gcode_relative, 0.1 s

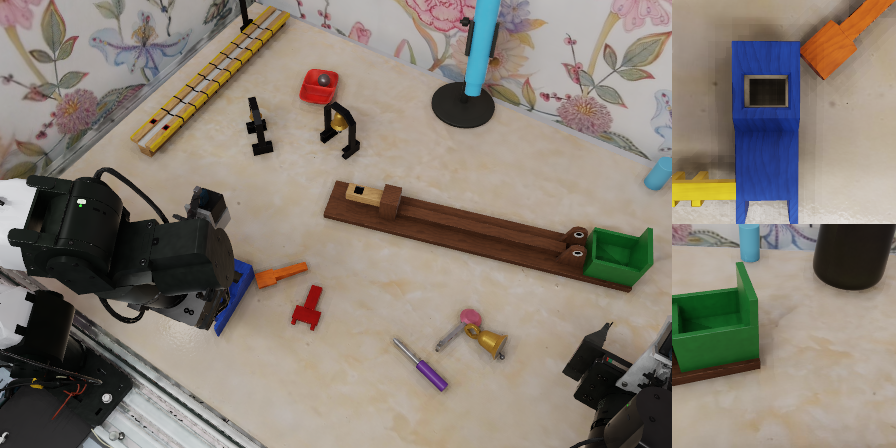R 378 -319 91, 96 -5 -29, -3 -100 6, 93. L 157 171 98, 37 2 -93, 15 -99 4, 61. Camera -7 -140 714, 46 30 -83, 54 -84 -1

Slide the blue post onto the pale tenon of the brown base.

T2 G91 G1 X0.5 Y0.3 Z0.0 A0.0 B0.0 C0.0 S60.4
